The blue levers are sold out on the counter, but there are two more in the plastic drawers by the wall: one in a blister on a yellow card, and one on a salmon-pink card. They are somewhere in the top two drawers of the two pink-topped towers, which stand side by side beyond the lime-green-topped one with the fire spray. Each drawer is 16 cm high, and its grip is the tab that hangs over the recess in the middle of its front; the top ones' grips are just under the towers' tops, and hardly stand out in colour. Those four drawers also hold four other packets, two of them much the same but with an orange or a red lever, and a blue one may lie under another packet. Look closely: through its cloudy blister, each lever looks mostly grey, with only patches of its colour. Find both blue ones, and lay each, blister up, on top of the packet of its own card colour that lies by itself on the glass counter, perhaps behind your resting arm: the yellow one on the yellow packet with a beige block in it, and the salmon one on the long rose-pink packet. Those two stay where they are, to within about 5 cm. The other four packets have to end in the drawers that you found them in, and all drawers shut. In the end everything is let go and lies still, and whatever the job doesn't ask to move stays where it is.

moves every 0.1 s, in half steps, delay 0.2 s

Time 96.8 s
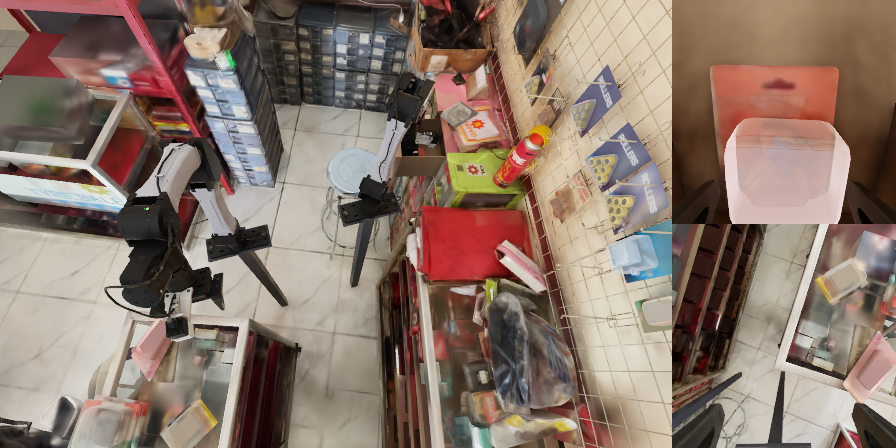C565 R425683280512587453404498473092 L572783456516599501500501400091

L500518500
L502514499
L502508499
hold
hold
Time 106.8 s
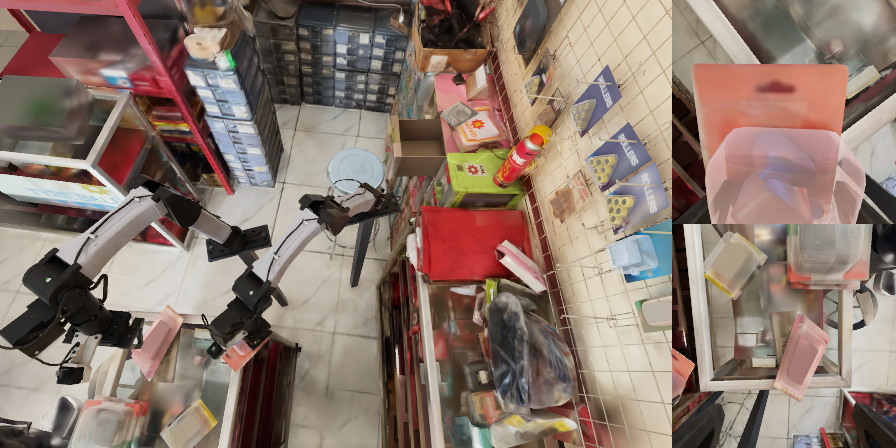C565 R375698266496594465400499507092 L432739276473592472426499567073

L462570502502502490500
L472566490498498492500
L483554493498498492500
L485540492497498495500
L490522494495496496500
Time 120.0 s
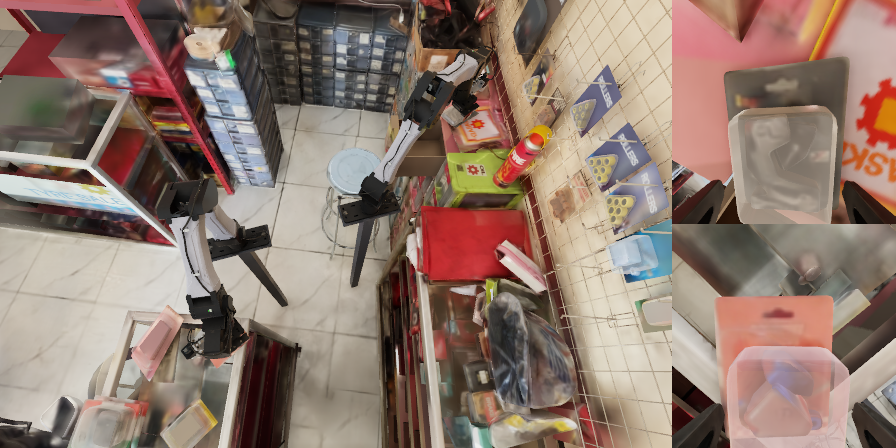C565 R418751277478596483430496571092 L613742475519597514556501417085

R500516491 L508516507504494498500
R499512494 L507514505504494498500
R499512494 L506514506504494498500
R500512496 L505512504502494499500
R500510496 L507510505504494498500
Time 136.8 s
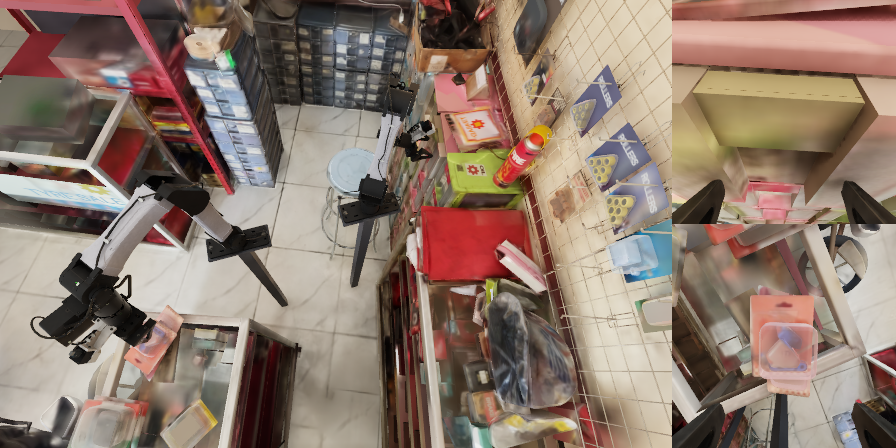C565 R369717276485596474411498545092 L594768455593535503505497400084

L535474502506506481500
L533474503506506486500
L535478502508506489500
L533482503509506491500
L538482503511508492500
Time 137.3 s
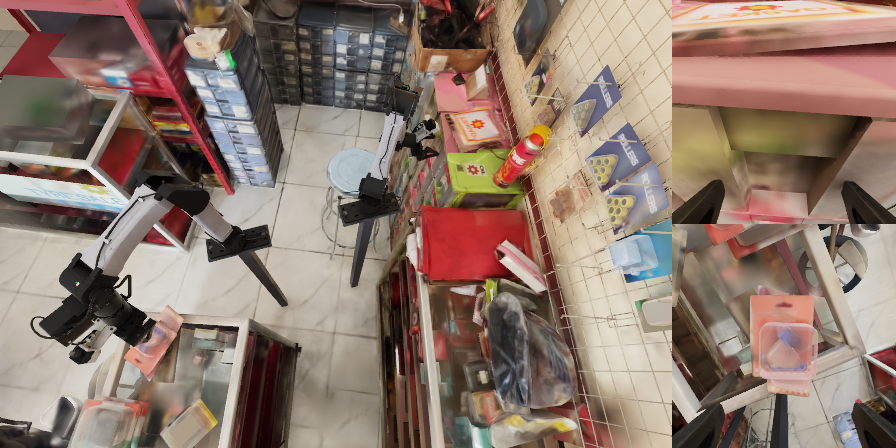C565 R369717276485596474411498545092 L600767456596528504506496400084

L545480503511508492500
L549480503513508491500
L555480505516508492500
L555478505518508491500
L555478505519508492500
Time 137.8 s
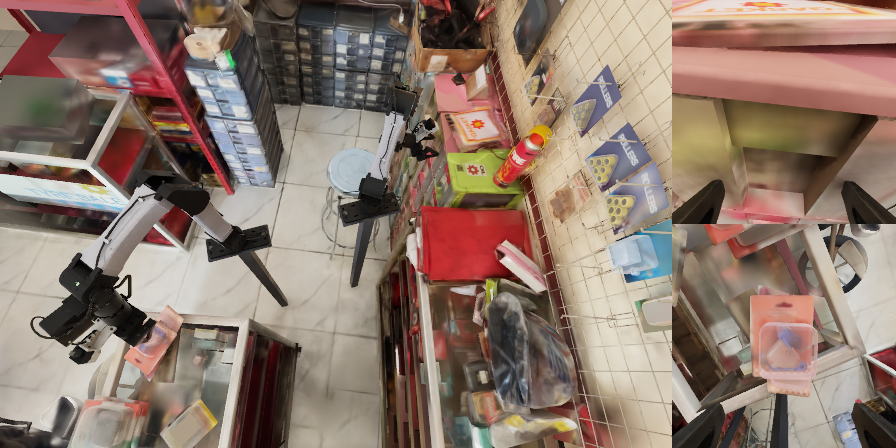C565 R369717276485596474411498545092 L599767456596528504507491401084

L556476504519510492500
L556476504520510491500
L556476504521510493500
L556476504521510493500
L556476504521510493500
L556476504521510493500
L556476504521510493500
L539476504521510493495
L524476503521510493495
L499476507521510493494
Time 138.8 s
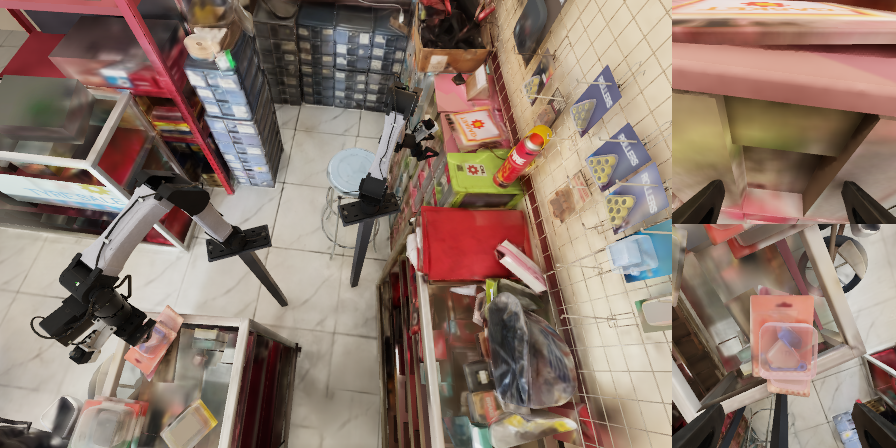C565 R369717276485596474411498545092 L599767456596527504507490401084

L474478511521508493500
L454480520520508494500
L437480526514508493500
L452478555511508492500
L479474579513510491500
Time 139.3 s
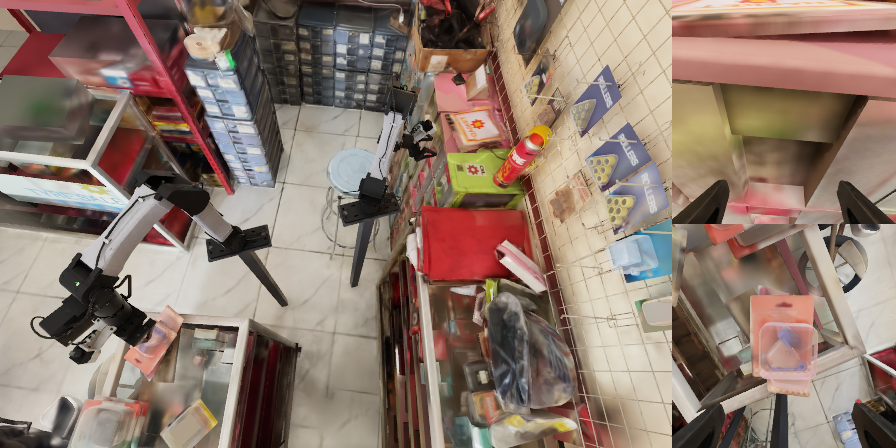C565 R369717276485596474411498545092 L596768456596527504506493400078

L501474592514512488500
L503488587506510490500
L499510575498508492500
L497518572493506495500
L501514570494508494500
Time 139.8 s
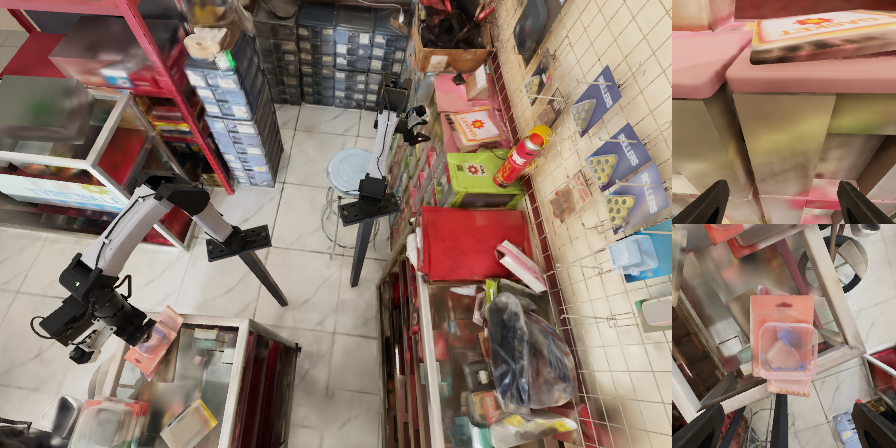C565 R369717276485596474411498545092 L593765474597524505505502400078

L504508568496508493500
L508508554496506493500
L513508541496506493500
L510508528494506494500
L512504523494506494500
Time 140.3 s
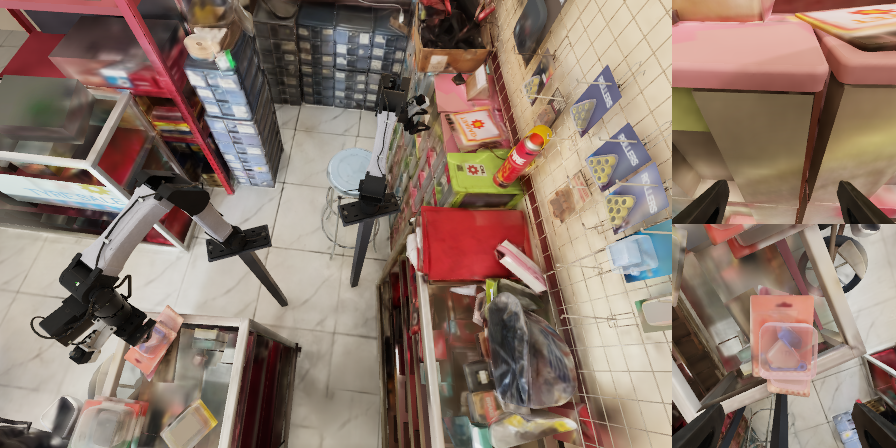C565 R369717276485596475411498545092 L596767489597523505504502400078

L507500512494506494500
L502500504494506494500
L500500500494506494500
L499500498494506494500
L499500498496506493500
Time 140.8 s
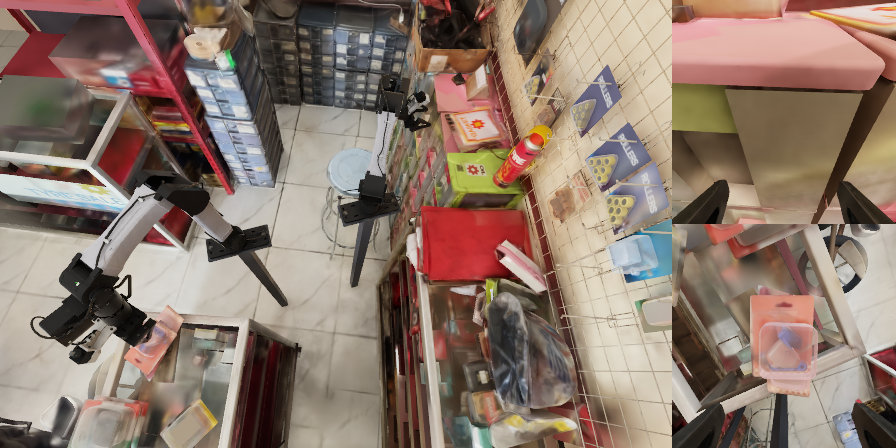C565 R369717276485596475411498545092 L597768493597523505505501400078

L501498497496506493500
L501500497497504495500
hold
L500496500
L501496502
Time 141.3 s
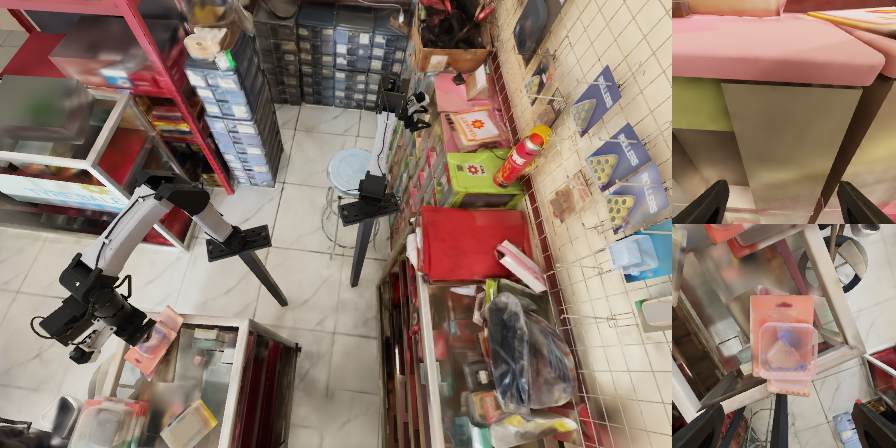C565 R369717276485596475411498545092 L597769493598521503503498400078

hold
hold
L500498504
L505498504
L509498504504502500500
L515498503
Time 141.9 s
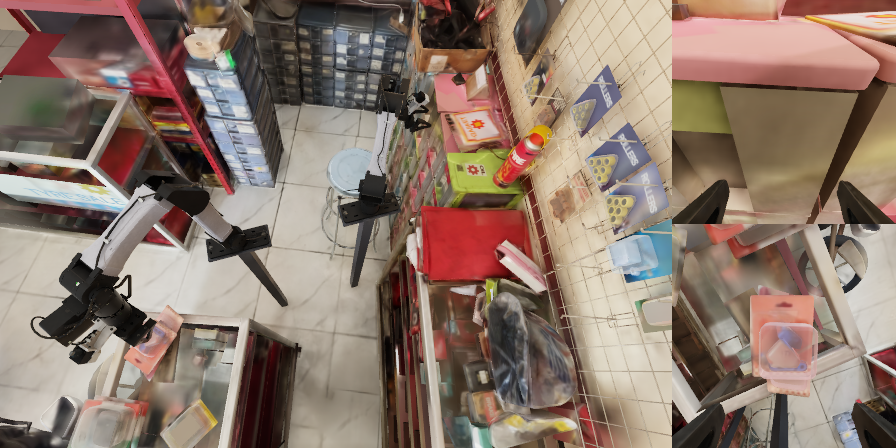C565 R369718276485596475411498545092 L597768493598520502502498400078

L519500501504504500500
L520502499
L521502498503506501500
L520502496
L518502495503504501500
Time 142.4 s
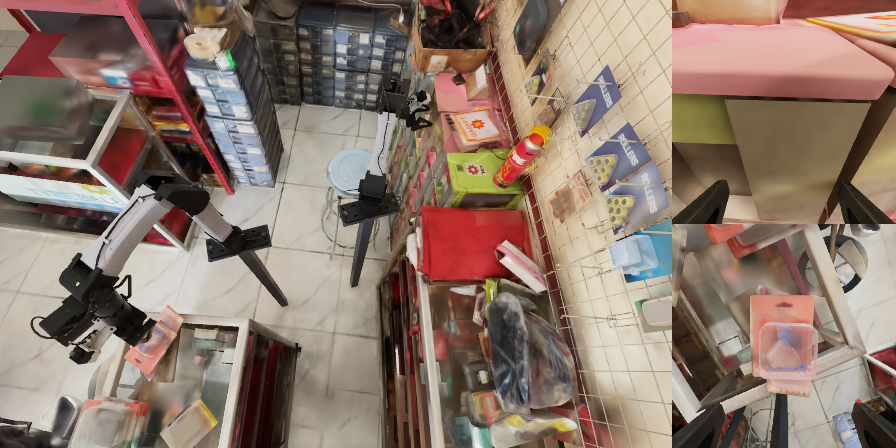C565 R369718276485596475411498545092 L599768494598520501501500400078

L519506492
L519506492501504502500
L515506494
L510504497
L505504497
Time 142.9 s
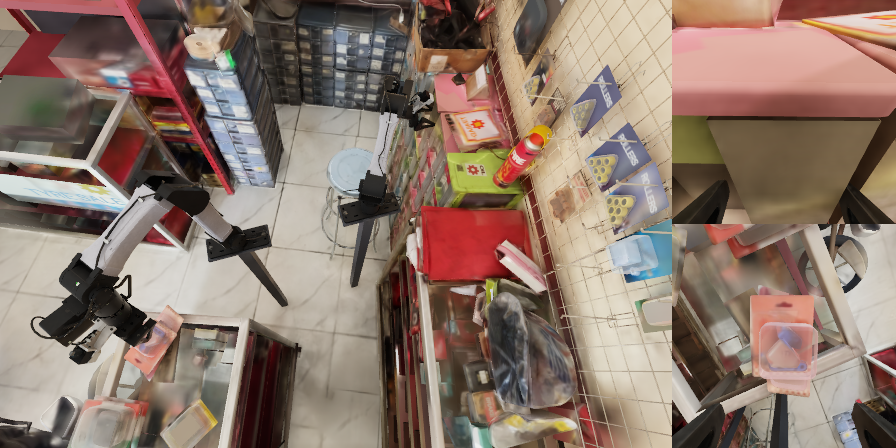C565 R369718276485596475411498545092 L602768493598519499498501400078

L503506496
L503506496
L503506496
L503506496
L503506496
L501504497
L500504500
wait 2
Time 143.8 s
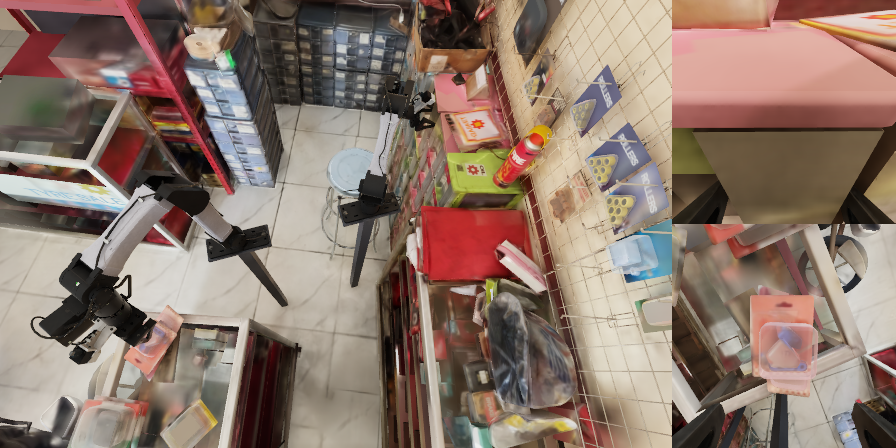C565 R369718276485596475411498545092 L603768493598519498497502400078

hold
hold
L500500500498494501492
L499500498494488501492
L499500498494488501484
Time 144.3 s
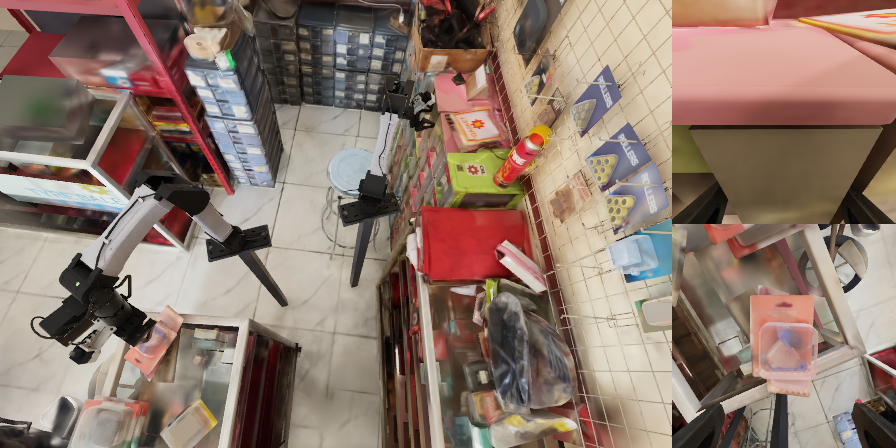C565 R369718276485596475411498545092 L603768493598520498497501400076

L501498497496492500484
L490488503500494500484
L480488501499496498484
L457488500498496501492
L437488497499496503492
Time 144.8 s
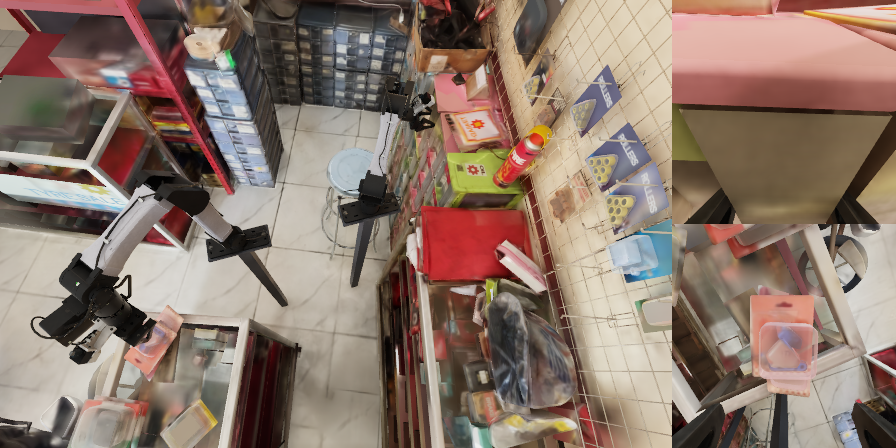C565 R369718276485596475411498545092 L603770492598521500501499400063

L412490497500498513492
L392490496501498524490
L382490495501498531490
L384492495500496538490
L388490494500496543490
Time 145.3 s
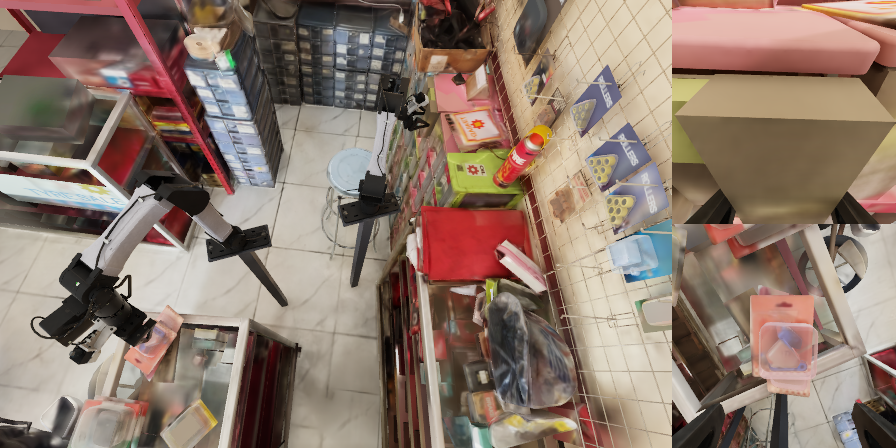C565 R369718276485596475411498545092 L594770492597525499500499400063

L387490492501496549490
L383490492500496552490
L375490491499496555490
L371490491499496555490
L368490490498496556490
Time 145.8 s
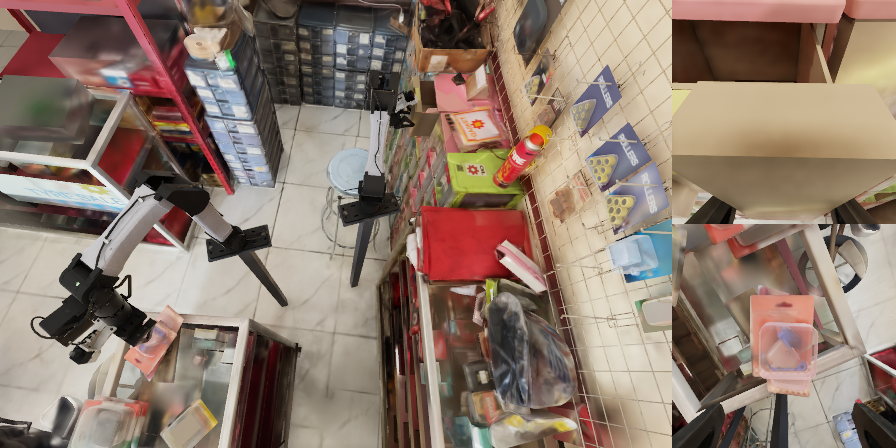C565 R369718276485596475411498545092 L579770493591541499499500400063

L366490490499496557490
L366490490499496557490
L391490490498496548490
L395490490498496539490
L401488489498496535490
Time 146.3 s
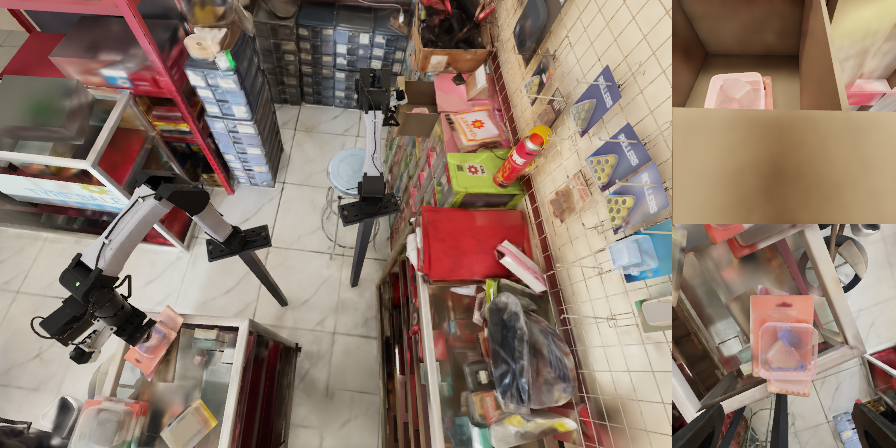C565 R369718276485596475411498545092 L564771493581559500499501400063

L403488488497496533490
L410488489498496530490
L415488489498496526490
L421488487497498524490
L421488487498498522490
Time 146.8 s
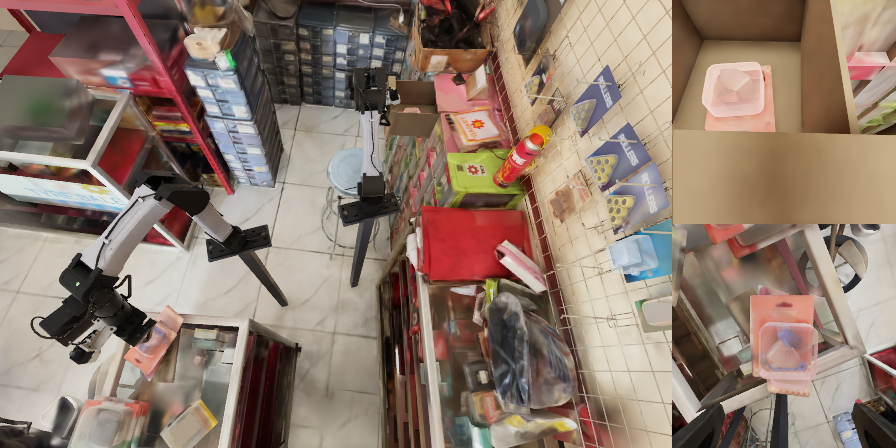C565 R369718276485596475411498545092 L555771493575566500500501400063

L417488488498498522490
L412488488498498522490
L406488489498496522490
L401488489498496522490
L403488488498496522490
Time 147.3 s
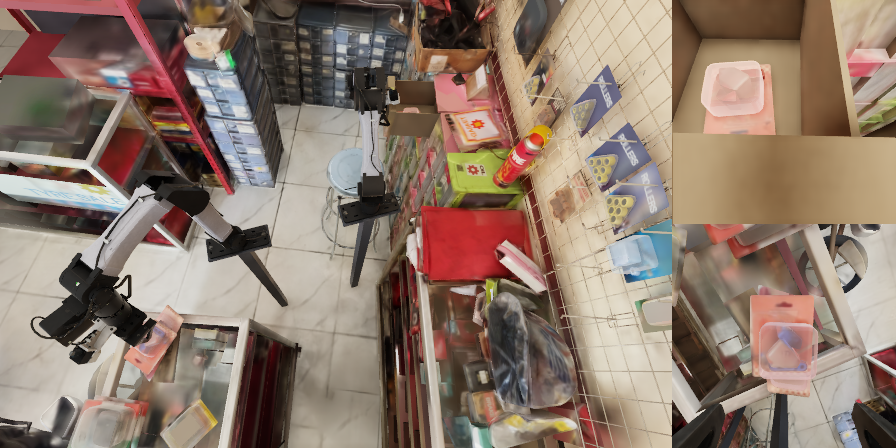C565 R369718276485596475411498545092 L555771493575566500499501400063

L403486488498496522490
L403486488497494520490
L403488488497494520490
L403488488497494520490
L403488488497494520490
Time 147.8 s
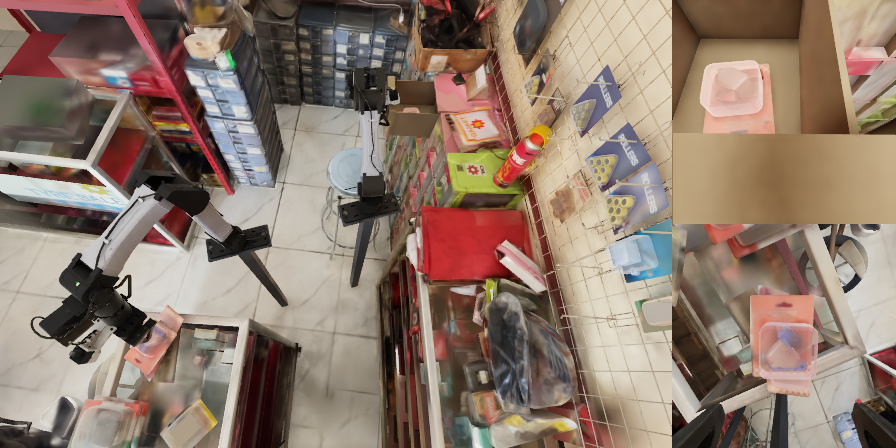C565 R369718276485596475411498545092 L554771493575567499498501400063

L403488488497494520490
L403486488497494520490
L434488487497494520490
L464488487497492520490
L471488488497492520490
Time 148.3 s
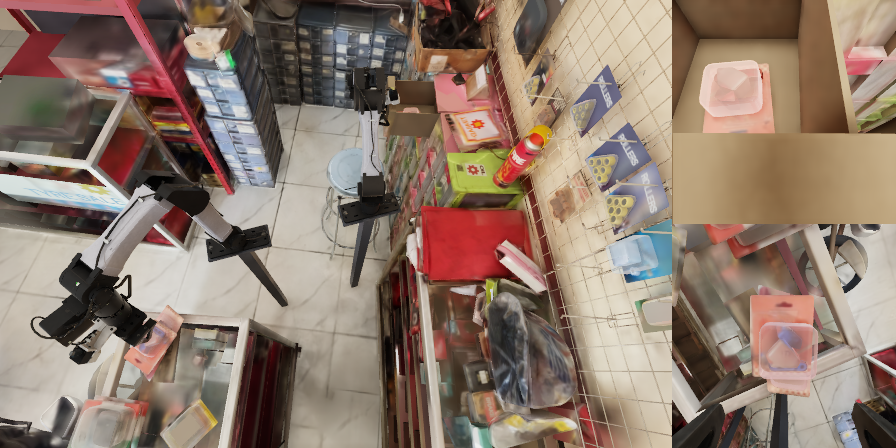C565 R369718276485596475411498545092 L554771493574567499497501400063

L499488489498492508490
L528486490497492495490
L555486489496494484490
L568486491497492477490
L581486491495494469490
L584484492493494465490
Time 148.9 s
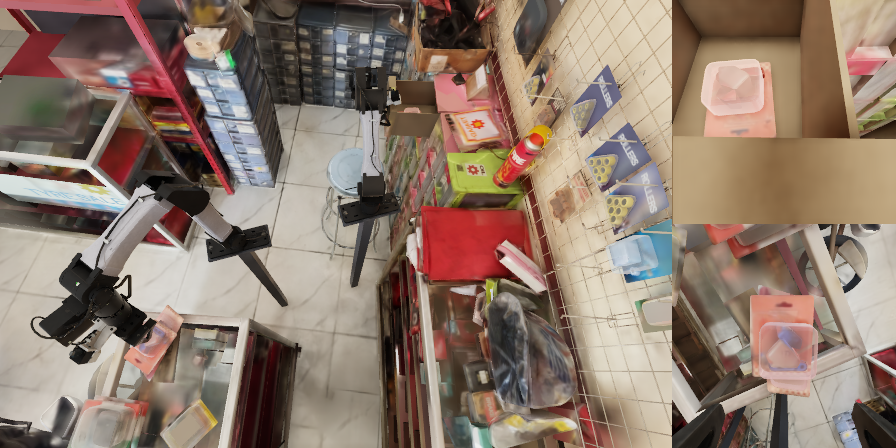C565 R369718276485596475411498545092 L557771493574567501498503400063

L584484492493494461490
L584484492493492456490
L587482493493492452490
L587482493492494450490
L585482494492496450490
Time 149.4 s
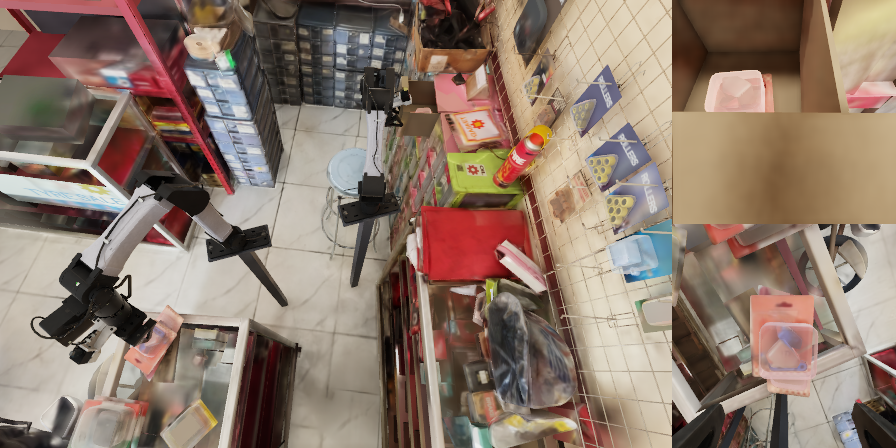C565 R369718276485596475411498545092 L570771493581558501499503400063

L585482494492496450490
L583480495492498450490
L579482495492498450490
L575482496492498450490
L572482498492498459490
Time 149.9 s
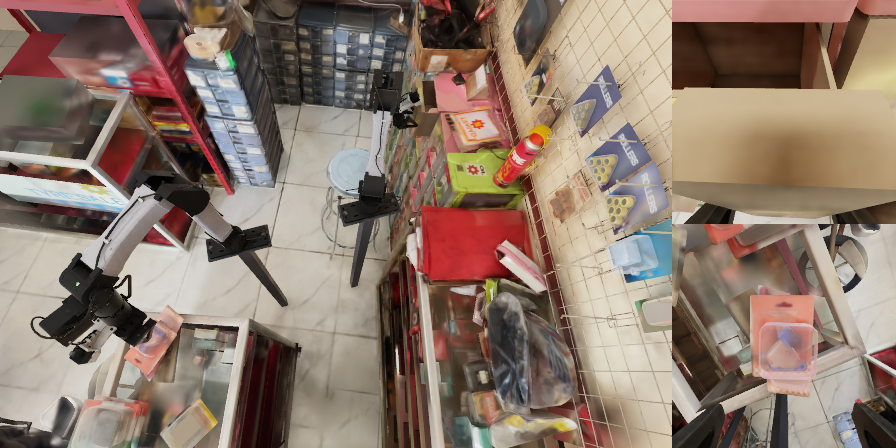C565 R369718276485596475411498545092 L586771493591541502501503400064

L570482499492498468490
L561484500491498480490
L552484500493496488490
L542486498494496492490
L538486496493496495490
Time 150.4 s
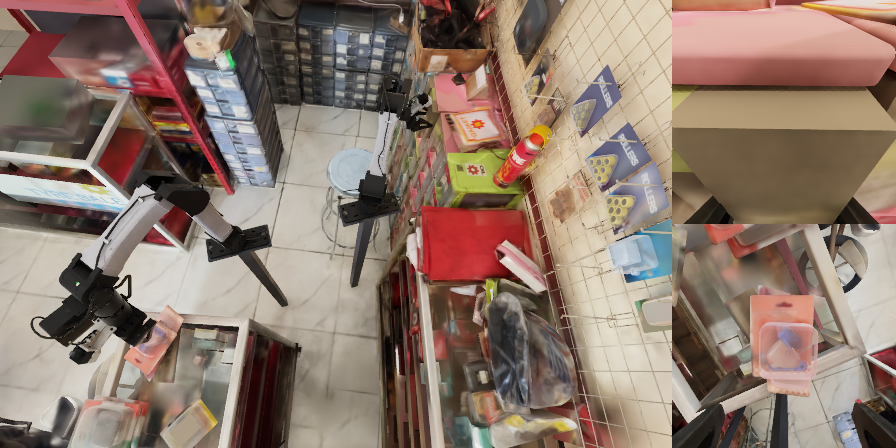C565 R369718276485596475411498545092 L600770492597523501501502400063

L538486491494496497490
L544486488494496497490
L550488487494496497490
L557488483495496498490
L567486481495498498490
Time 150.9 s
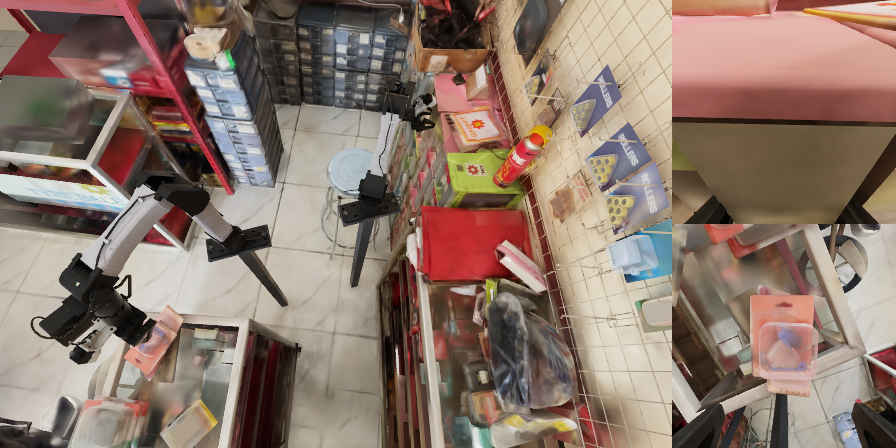C565 R369718276485596475411498545092 L604770492598521502501502400063

L577486475495498498490
L588486474
L598486471
L596486472
L596486472495500503490
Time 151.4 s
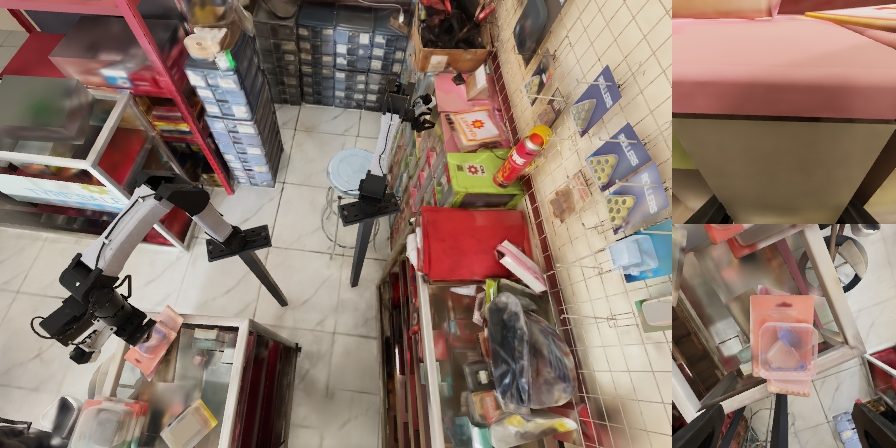C565 R369718276485596475411498545092 L604770492598519503502501400064

L574486477495500503490
L557486483495500503490
L544486486495500503490
L544488486495500503490
L536488488495500503490
L527488490495500503490
L523488492495500503490
L517488493495500503490
L512488496495500503490
L506488499495500503490
L503486501
L498486501
L498486501
L498486501
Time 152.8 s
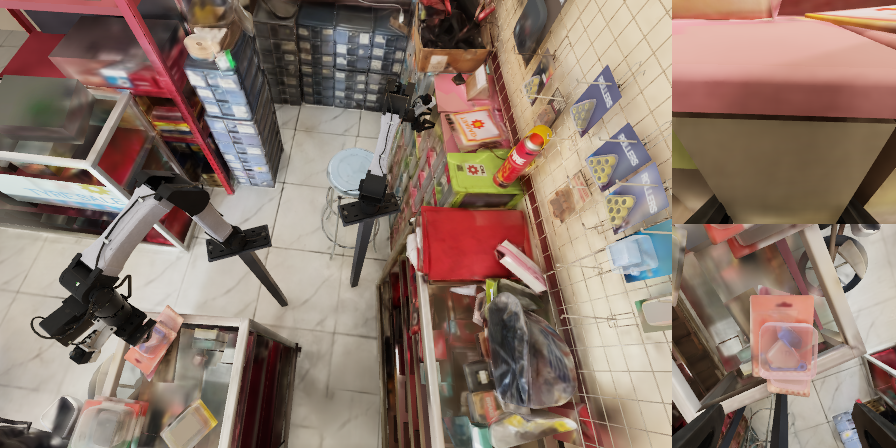C565 R369718276485596475411498545092 L604770492598519503502501400064

L498486501
L498486501
L498486501
L498486501
L498486501
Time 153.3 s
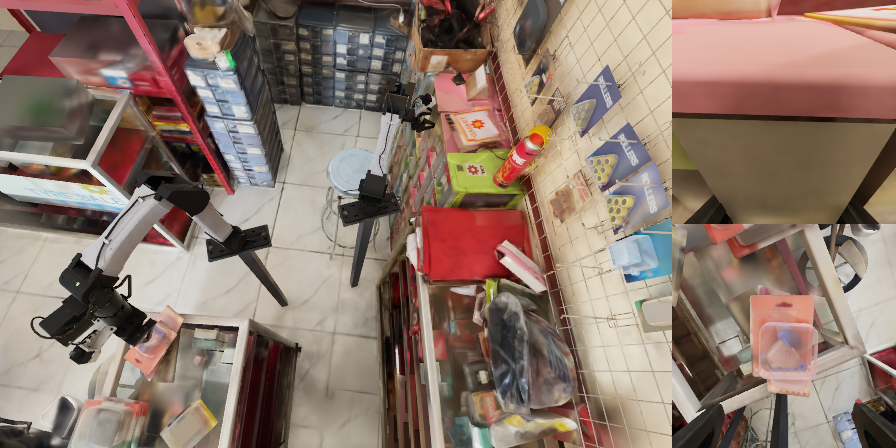C565 R369718276485596475411498545092 L604770492598519502502501400064

L498486501
L495486503495498503514
L492486506495498503514
L485486506497498504511
L480480509
L472478506
L464474505
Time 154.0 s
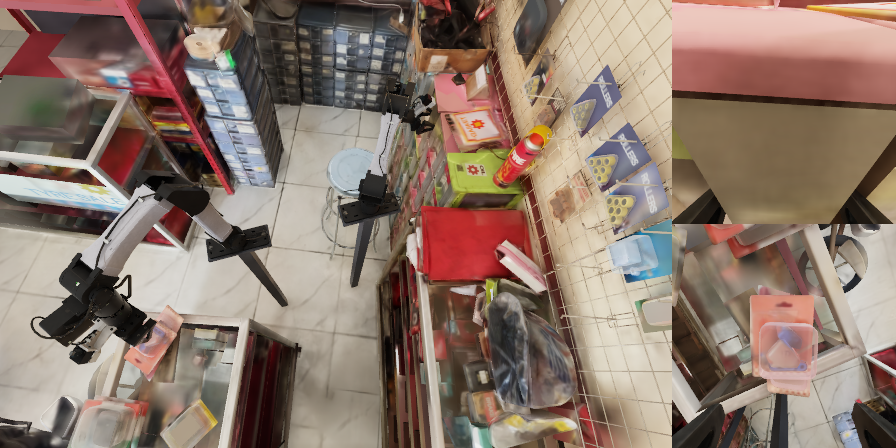C565 R369718276485596475411498545092 L604771492598521502502497400076

L446476501
L432476500504502495500
L434484492503502494500
L446490483503504494500
L469516467503506494500
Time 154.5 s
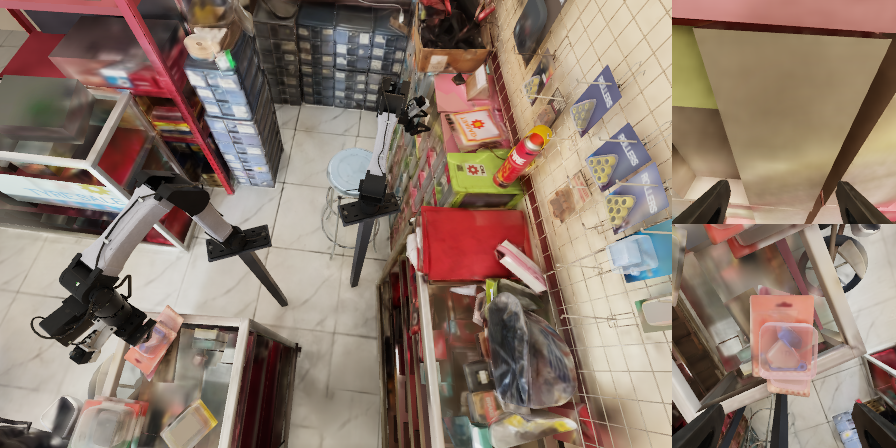C565 R369718276485596475411498545092 L597774492597523503504497400076

L486542453503506494500
L496570441502504495500
L500594436502504495500
L504596439502504495500
L507588449503502494500
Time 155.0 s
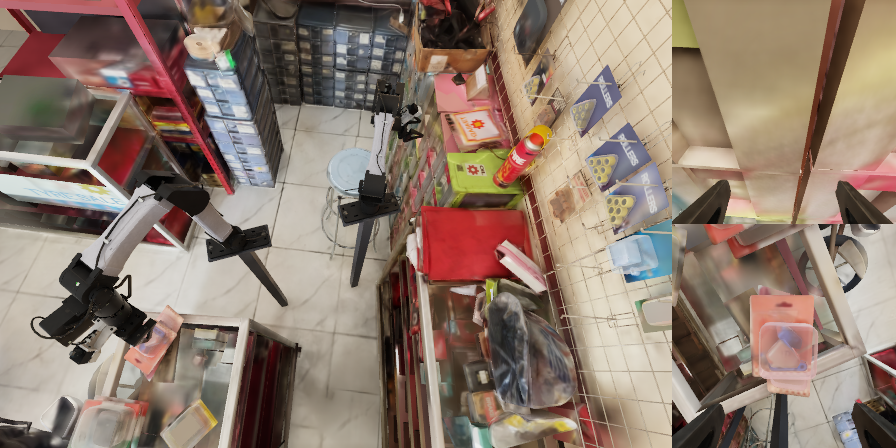C565 R369718276485596475411498545092 L592783487597523503504498400076

L513576452505502493500
L514574454506502494500
L521556466506500494500
L526538482509498495500
L527516499509498495500
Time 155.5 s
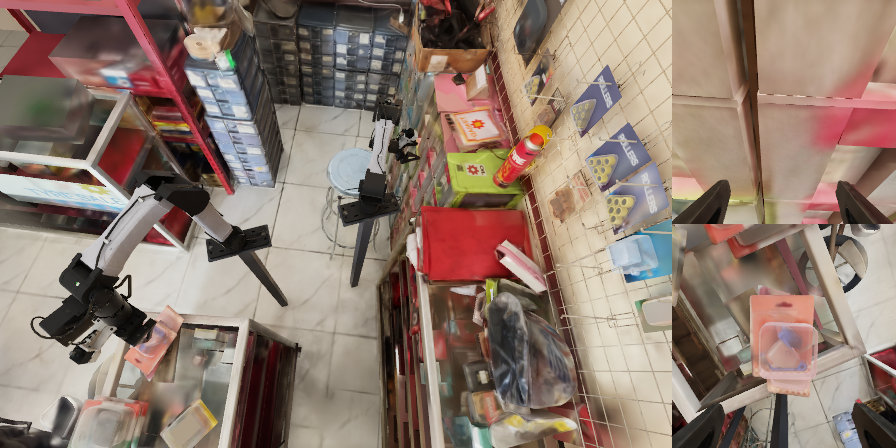C565 R369718276485596475411498545092 L593805475597522501502495400076

L524504507510496497500
L514494513507496496500
L506490511505496497500
L501490511
L499490507
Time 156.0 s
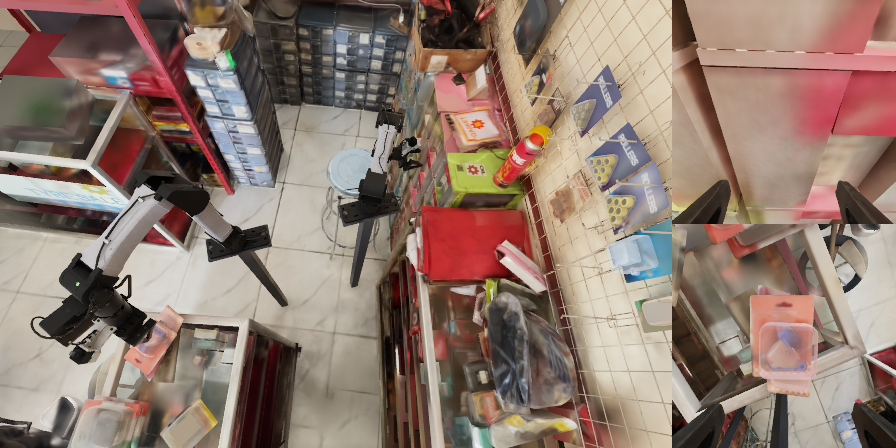C565 R369718276485596475411498545092 L597810472598521500501498400076

L499492507
L499492507
L500492504
L499494503
hold
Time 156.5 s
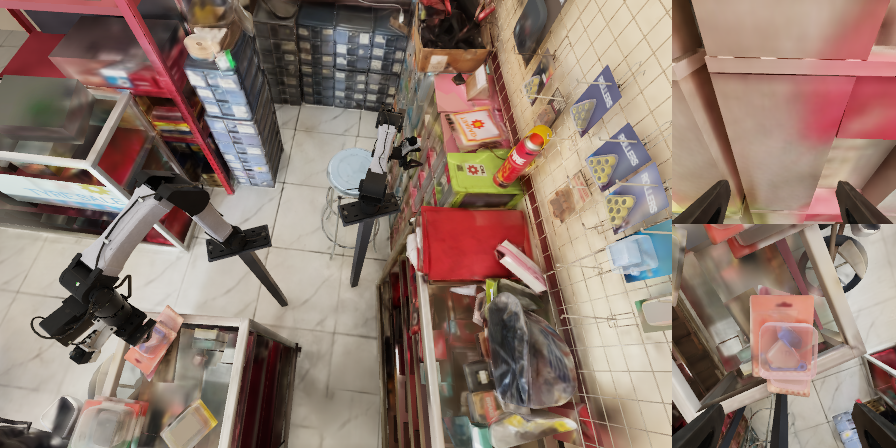C565 R369718276485596475411498545092 L597810473598521501502499400076

hold
hold
hold
hold
hold
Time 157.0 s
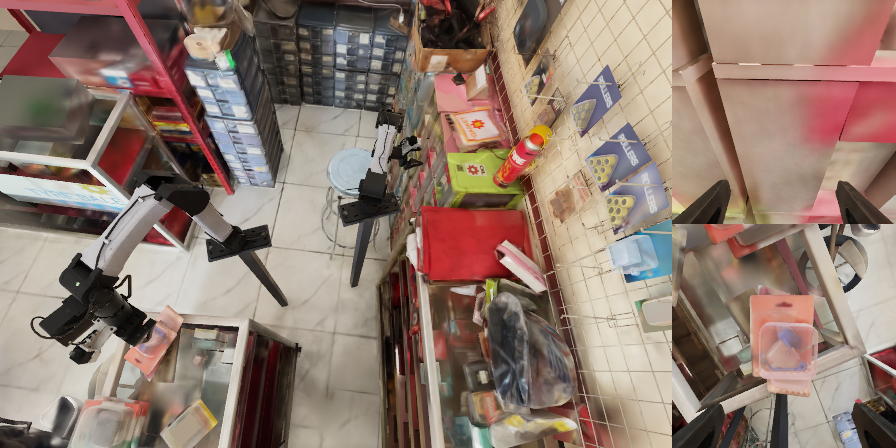C565 R369718276485596475411498545092 L597809473598520502502499400076

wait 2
L507498501
L512500501503502501500
L521500500504506500500
L527498499506508499500
L524498503506506499500
L522500504505506497500
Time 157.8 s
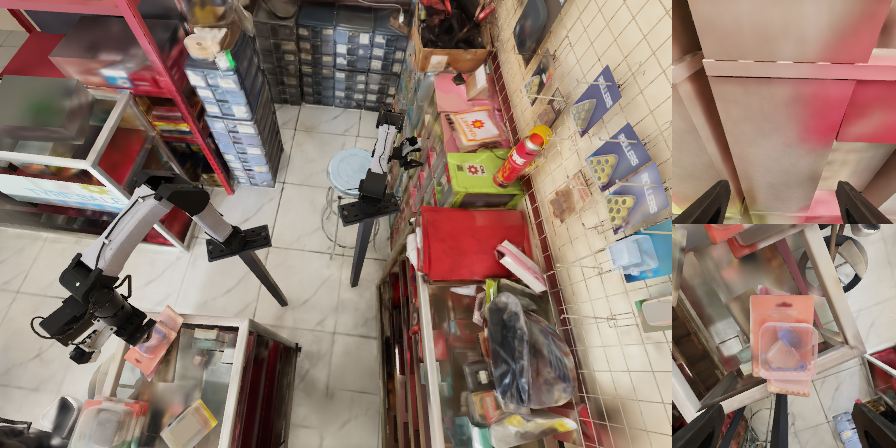C565 R369718276485596475411498545092 L598809473598521501502499400076

L520502503505506497500
L520504503505506497500
L520506496504506498500
L520508494504506498500
L516508496
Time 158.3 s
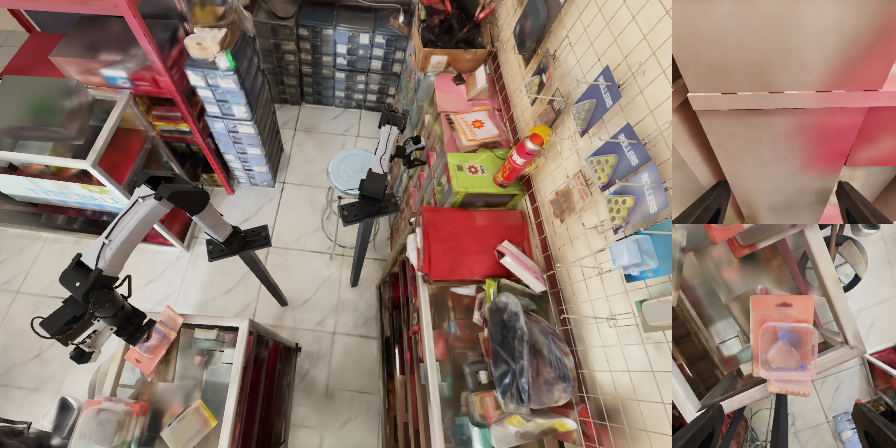C565 R369718276485596475411498545092 L601808473598519499499502400076

L510508497
L506508499
L504508500
L504508500
L504508500
L504504500
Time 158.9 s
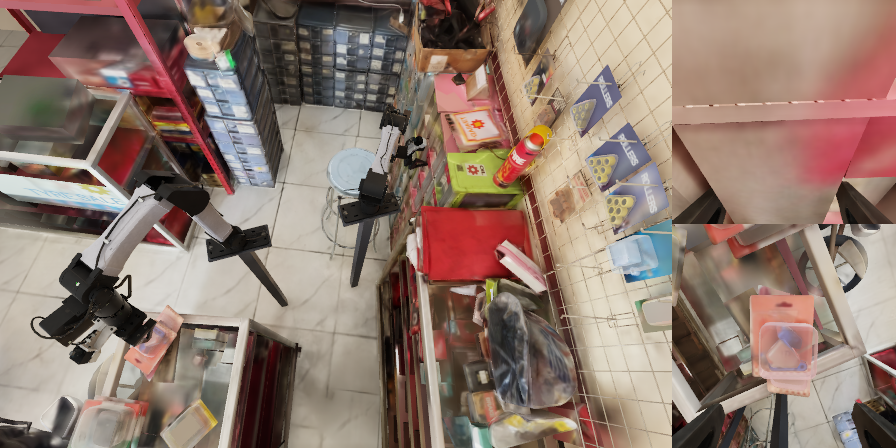C565 R369718276485596475411498545092 L603809473598519498497503400076

L504500500
hold
hold
L501498506496494502492
L500500509490486503492
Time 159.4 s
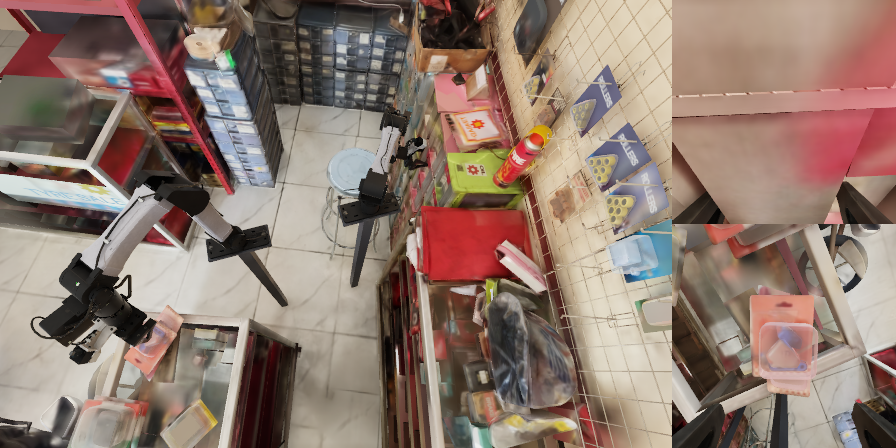C565 R369718276485596475411498545092 L603810472598519497497503400076

L499500507490486503484
L499502503491490505484
L487502500495492503484
L476504501495494503492
L453504500496494505492
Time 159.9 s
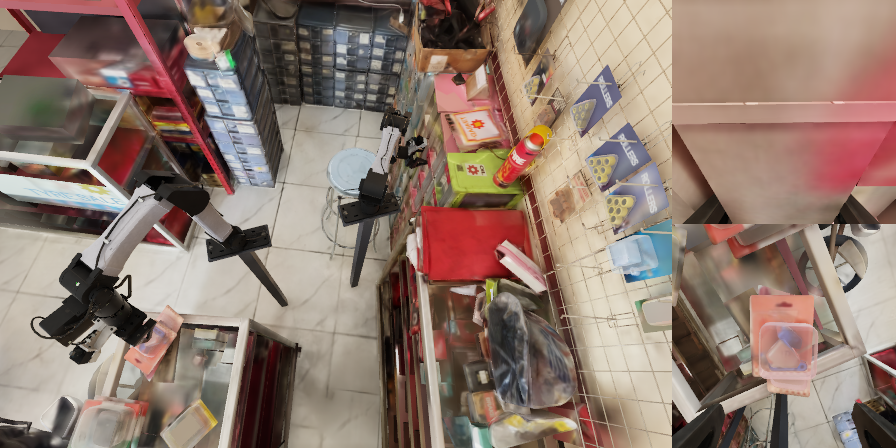C565 R369718276485596475411498545092 L604809473598519500499501400064

L432504495495494507492
L412504497495494516490
L404504499495496525490
L408504497496498531490
L414504496495498537490
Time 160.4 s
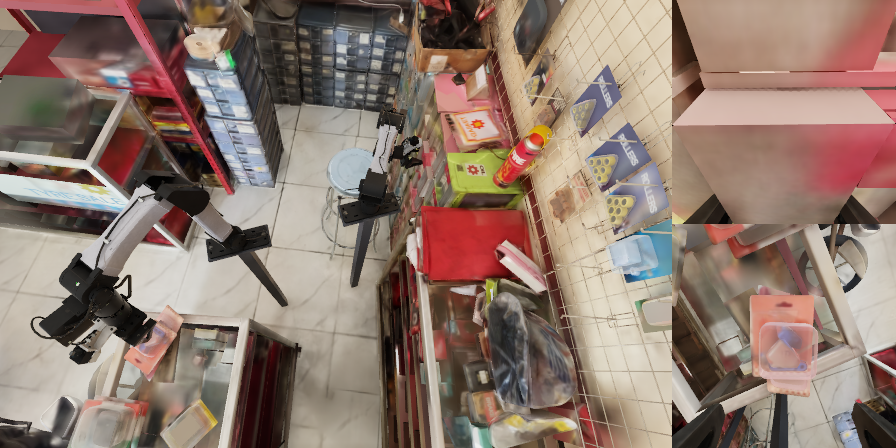C565 R369718276485596475411498545092 L597809473598521501501502400064

L416504495494498540490
L416502495495500541490
L413502494493500542490
L410502493494500544490
L410502493493500547490
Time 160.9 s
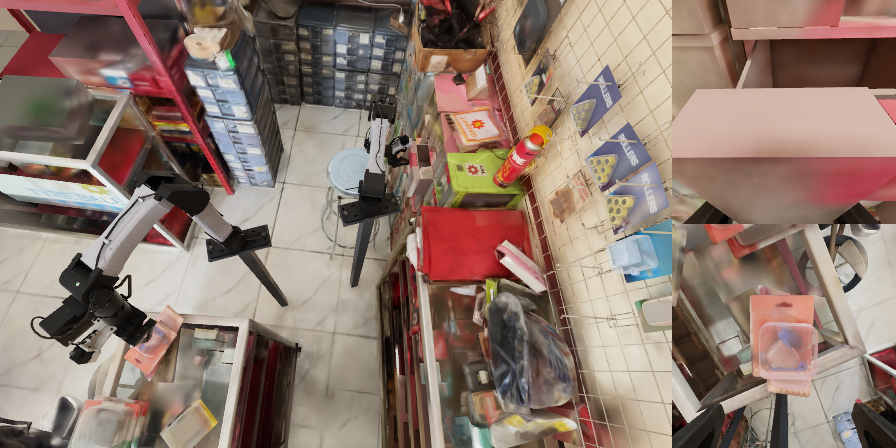C565 R369718276485596475411498545092 L583810473594534502501502400064

L409502494494500548490
L409500494493500551490
L404500494493502551490
L404500494493502551490
L407500495495502550490
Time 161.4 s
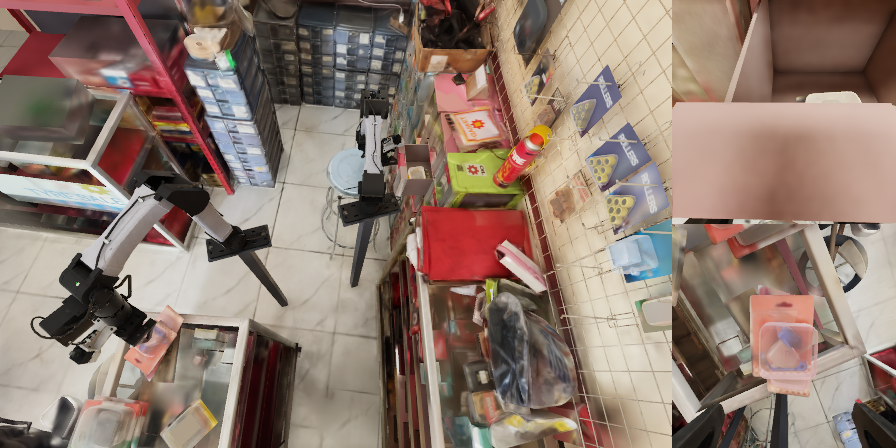C565 R369718276485596475411498545092 L570811473587549503502502400064

L413498494495502546490
L426498494495502541490
L432498495496502539490
L434496494495502537490
L432496495495502537490
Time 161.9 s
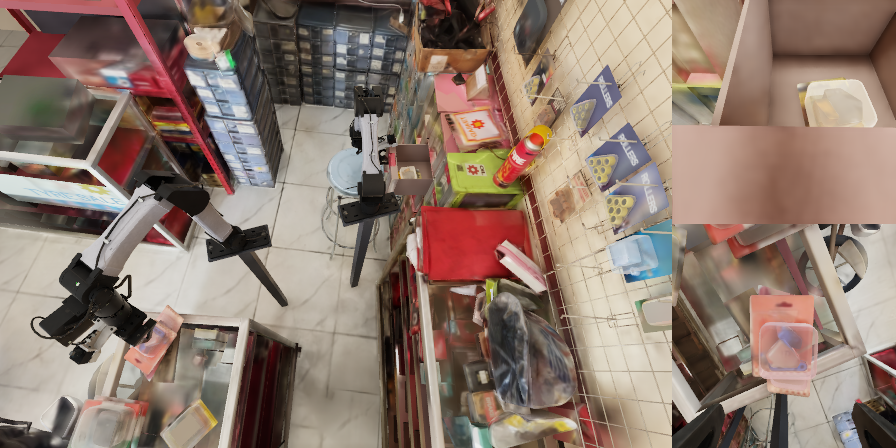C565 R369718276485596475411498545092 L561811473581559503502503400064

L429496494493502538490
L429496494494502540490
L427496495494502540490
L426496494494502540490
L432496495493502538490
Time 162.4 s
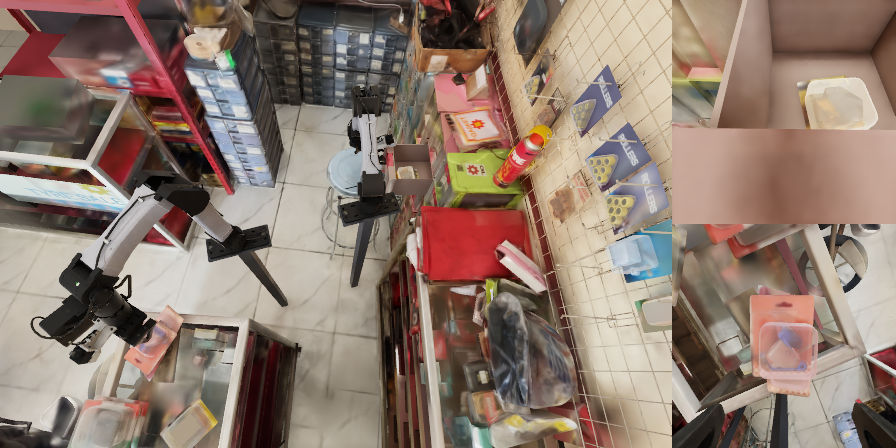C565 R369718276485596475411498545092 L558811473580560503502503400064

L438496494493502538490
L443496494492502536490
L445496495494500535490
L445496495493500533490
L445496495493500533490
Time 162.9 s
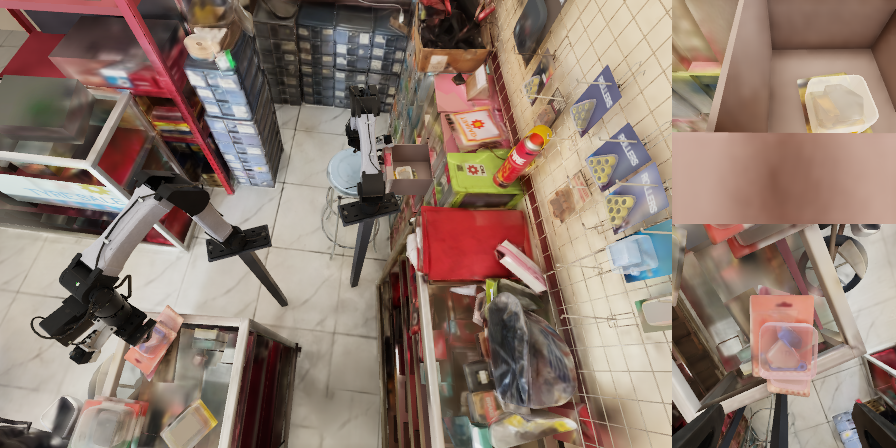C565 R369718276485596475411498545092 L556811473579562503501503400064

L447496494493500533490
L447496494493500533490
L477496494493500524490
L508496494492500515490
L516496496493500513490
L541494496492500502490
L566494497493500490490
L572494498494500485490
L585494498494498476490
L597492499496498466490
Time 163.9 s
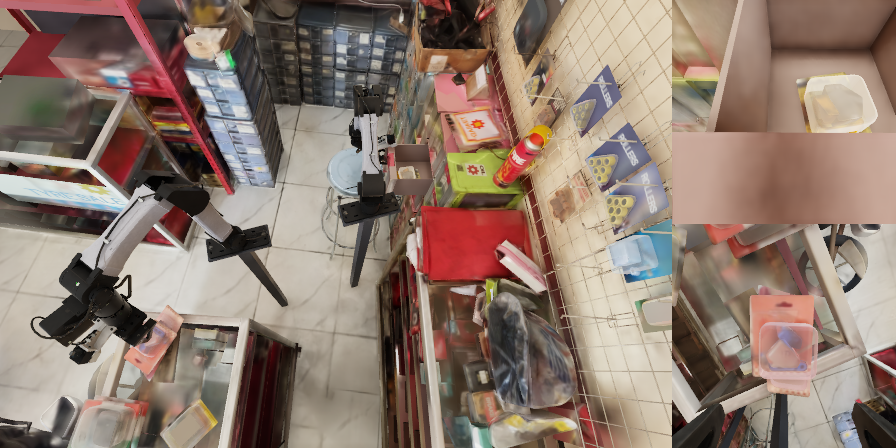C565 R369718276485596475411498545092 L560811473579562502501502400064

L590492495496498463490
L596492497497498456490
L600492497497500452490
L591490497496500454490
L594490498499500455490
